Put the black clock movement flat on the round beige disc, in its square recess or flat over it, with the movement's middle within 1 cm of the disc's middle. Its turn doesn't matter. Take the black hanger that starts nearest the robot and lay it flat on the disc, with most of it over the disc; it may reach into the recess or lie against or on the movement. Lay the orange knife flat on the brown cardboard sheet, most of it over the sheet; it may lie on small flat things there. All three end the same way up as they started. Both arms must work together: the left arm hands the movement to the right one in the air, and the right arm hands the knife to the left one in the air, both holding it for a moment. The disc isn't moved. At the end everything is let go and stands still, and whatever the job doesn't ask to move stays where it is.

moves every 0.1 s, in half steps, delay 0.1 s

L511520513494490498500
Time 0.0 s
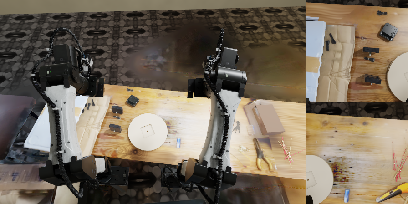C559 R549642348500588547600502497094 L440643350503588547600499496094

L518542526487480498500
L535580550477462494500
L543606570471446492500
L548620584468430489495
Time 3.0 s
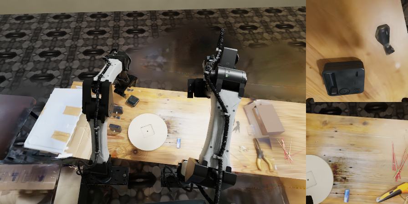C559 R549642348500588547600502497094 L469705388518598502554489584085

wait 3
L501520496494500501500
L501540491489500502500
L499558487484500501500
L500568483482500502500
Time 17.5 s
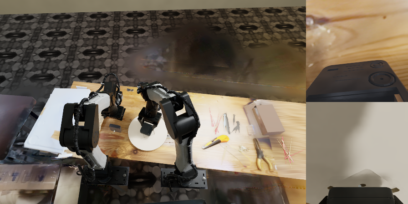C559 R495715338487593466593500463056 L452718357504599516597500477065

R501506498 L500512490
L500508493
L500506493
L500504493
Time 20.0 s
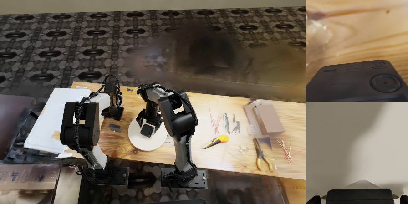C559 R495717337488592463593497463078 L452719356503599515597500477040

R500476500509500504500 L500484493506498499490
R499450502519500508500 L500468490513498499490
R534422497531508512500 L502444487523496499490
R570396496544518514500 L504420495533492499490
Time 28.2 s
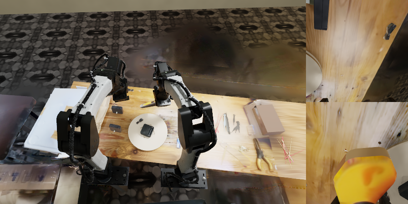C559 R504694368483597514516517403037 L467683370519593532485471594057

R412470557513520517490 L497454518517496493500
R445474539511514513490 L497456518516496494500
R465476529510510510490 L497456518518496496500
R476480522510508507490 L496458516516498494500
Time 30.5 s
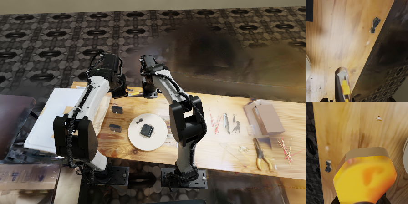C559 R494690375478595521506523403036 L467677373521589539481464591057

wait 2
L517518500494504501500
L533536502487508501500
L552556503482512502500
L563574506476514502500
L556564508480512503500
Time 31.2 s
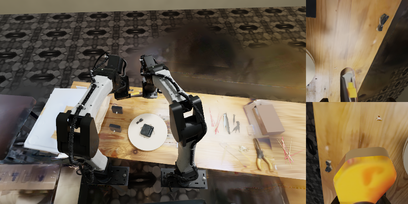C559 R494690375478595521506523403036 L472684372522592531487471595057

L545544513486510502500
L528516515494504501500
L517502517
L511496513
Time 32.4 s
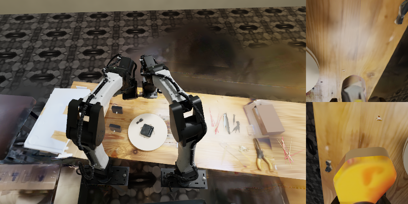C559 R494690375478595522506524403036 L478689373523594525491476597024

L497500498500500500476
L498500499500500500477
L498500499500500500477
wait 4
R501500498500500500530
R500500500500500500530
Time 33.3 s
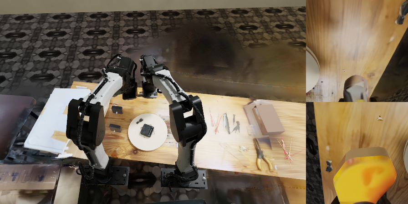C559 R494690375478595522506524403038 L478689373523594525491476597024

R500500500500500500527
hold
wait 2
R513482499 L476504495499506502490
R526464502 L454508492497512500490
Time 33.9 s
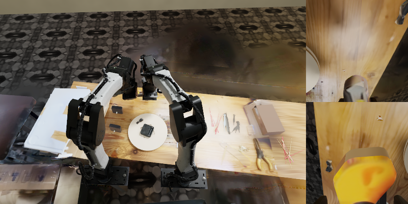C559 R494690375478595522506524403065 L478689373523594525492476597024

R549442486496482492500 L427510482491538506490
R568422470491464486500 L411514470486564509490
R578424453486444475500 L410516460482590514490
R577444430480428466500 L420514457481606516490
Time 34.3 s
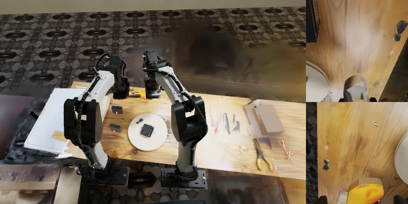C559 R500683374481597517520521404065 L464691373521596517510480597024

R570464413478420459500 L423512452482614519490
R570474413480418456500 L423510447482618519490
R565474431486430461500 L415512444484620523490
R557470448495444466500 L407512445486620527490
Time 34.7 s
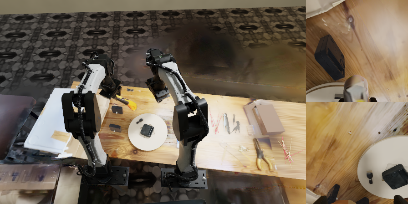C559 R507680363493600502556505417065 L452693370518598502559488580024

R542474466498464476500 L401512446489620529490
R529480477498478482500 L399510452493618530490
R523490482497488488500 L398512454496618529490
R519492487497494490500 L396516450499620529490
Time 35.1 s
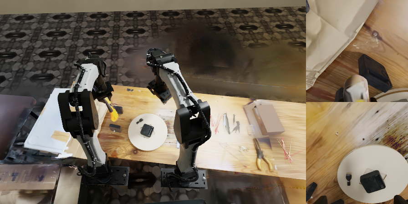C559 R510678360499600501568502427065 L437696363502600493595500532024

R518492488497498490500 L409544449493610520490
R518492488497498490500 L419564459490600510490
R514492491499500492500 L448578473482570504490
R509492494 L472588477476546500490
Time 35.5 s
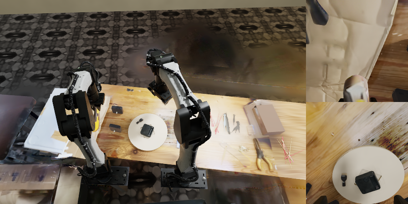C559 R512678359502600500569498428065 L427703357495599489600504494024

R506492499 L487580483475526497490
R502494501 L494566478478516496490
R498496503 L495548479482510497490
R498498503 L496538478484508498490
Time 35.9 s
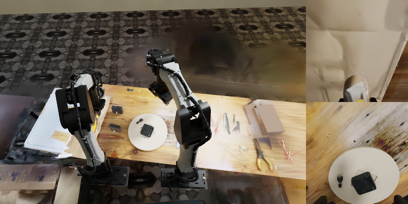C559 R513677359504600500569497428065 L426713357496598481599501484024

R496498505 L496530478486506499490
R496498505 L495522479487504501490
R498498503 L494514481490504500490
R498498503 L496512482492504501490
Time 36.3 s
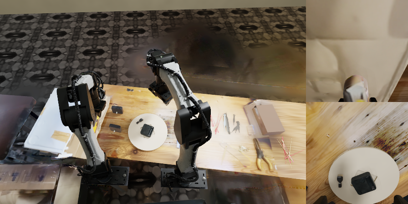C559 R513677359504600500569497428065 L426716356496597478599500483024

R498498503 L496510482492504501490
R498498503 L496510482492504501490
L496510482493502500516
L497508483493502500516
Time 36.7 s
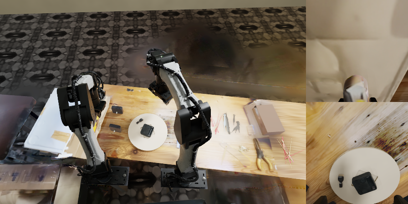C559 R512677359504600500569498428065 L426716355496597477598500482024

L498506489496500499514
L499502494
L499502494
L499502494
L502482494504500501500
L505460496512500504500
L510424497525502506500
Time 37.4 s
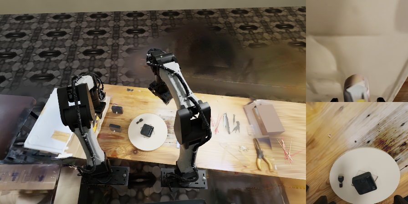C559 R512677359504600500569498428065 L426717354495597475598500481038

L511390505539504508500
L509380519543504509500
L509392521541504508500
L512434511524504505500
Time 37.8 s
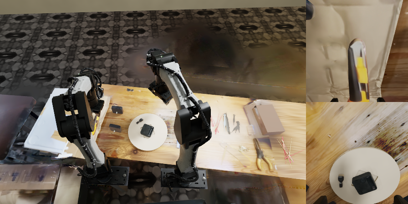C559 R512677359504600500569498428065 L426703354491599492598507482038

L512464504513504502500
L512476504507504500500
L511476505507504500500
L511474508509504501500
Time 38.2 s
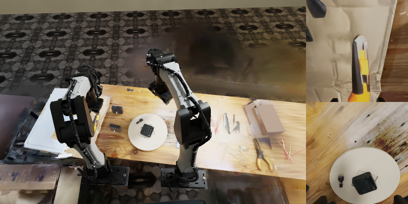C559 R512677359504600500569498428065 L426702354491599493598508482038

L511474508509504501500
L510474507509502501500
L507478507507502500500
L504486505
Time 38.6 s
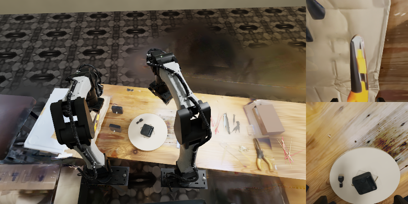C559 R512677359504600500569498427065 L427699354490599496598509480038

L501494506
L500496507
L500496507
L500496507
L500496507
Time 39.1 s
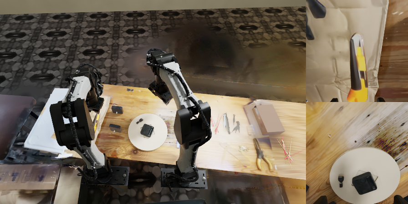C559 R512677359504600500569498427065 L427699354490599496598509480038

L501498506
hold
hold
hold
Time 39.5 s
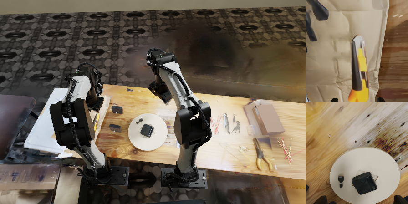C559 R512677359504600500569498427065 L427698354490599497598509480038

hold
hold
hold
hold
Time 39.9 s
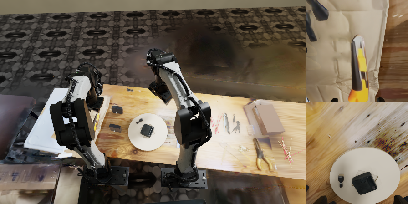C559 R512677359504600500569498427065 L427698355490599497598509480038

hold
hold
hold
hold
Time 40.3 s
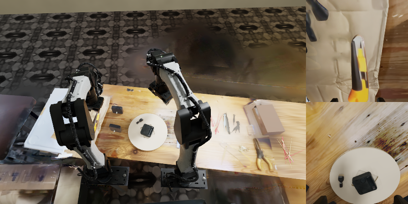C559 R512677359504600500569498427065 L427698355490599497598509480038

hold
hold
hold
hold
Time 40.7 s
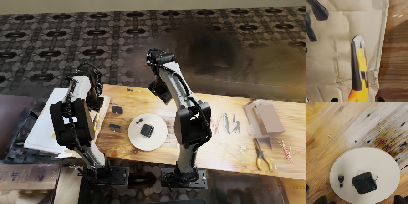C559 R512677359503600500569498427065 L427698355490599497598509480038

done
